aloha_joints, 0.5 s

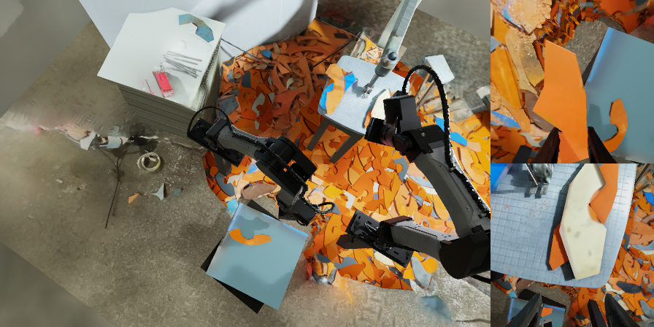R joints 46 73 60 -51 13 26, 238 -121 582, 46 15 -87, 29 -96 -1, 61. L joints -99 141 56 2 -3 -33, -41 -23 226, 4 -13 -99, -91 -42 2, 29. Camera -266 35 1420, 24 15 -96, 53 -85 0
[-1.721, 2.459, 0.975, 0.035, -0.058, -0.582, 0.31, 0.804, 1.281, 1.054, -0.885, 0.233, 0.448, 0.65]

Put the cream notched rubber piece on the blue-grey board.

[-1.846, 2.726, 1.276, -0.013, -0.086, -0.701, 0.00, 0.740, 1.432, 1.178, -0.846, 0.287, 0.495, 0.66]
